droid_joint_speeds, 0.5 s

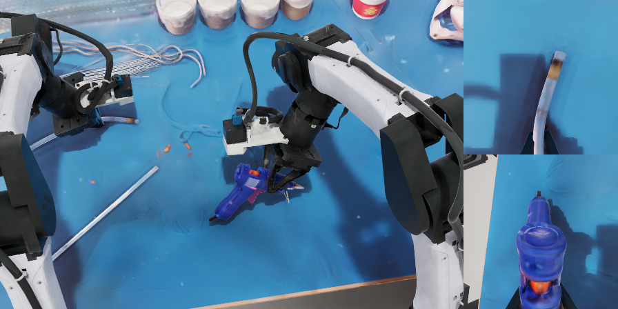R joints 18 122 92 -81 -36 -77, 279 -62 74, -46 48 -75, 87 10 -48, 25. L joints 2 136 110 -65 19 88, 458 221 15, 1 -32 -95, -100 -7 1, 7. Camera 11 24 904, 36 -3 -93, -15 -99 -2

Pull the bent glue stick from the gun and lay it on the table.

[0.00, 0.00, 0.00, 0.00, 0.00, 0.00, 1.00, 0.01, 0.01, 0.02, -0.01, 0.00, 0.01, 1.00]
